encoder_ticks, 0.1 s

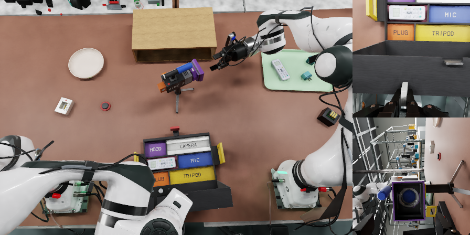R joints -1 47 12 -97 71 85 -52, 502 -158 195, -44 90 0, 0 0 -100, 90. L joints -75 -9 -31 -130 -4 121 -110, -133 56 271, 2 1 -100, 11 -99 -1, 11. Camera -57 17 1048, 33 0 -94, -2 -100 0
2042,2578,2182,948,2855,3019,1453,90,1197,1943,1692,569,1997,3423,796,11

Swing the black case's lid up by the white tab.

2042,2578,2182,948,2855,3019,1453,90,1184,1976,1666,581,1997,3449,752,0
